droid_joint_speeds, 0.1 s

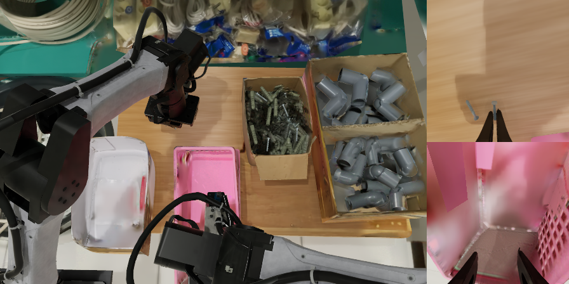R joints 77 97 64 -49 -3 73, 66 10 73, -2 15 -99, 7 -99 -15, 42. L joints -30 130 98 -59 1 -18, 367 96 13, -2 0 -100, -21 -98 0, 3. Camera 59 4 729, 35 1 -94, 2 -100 0

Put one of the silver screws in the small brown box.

[0.00, 0.00, 0.00, 0.00, 0.00, 0.00, 0.54, -0.13, -0.31, 0.13, 0.04, 0.14, -0.14, 1.00]
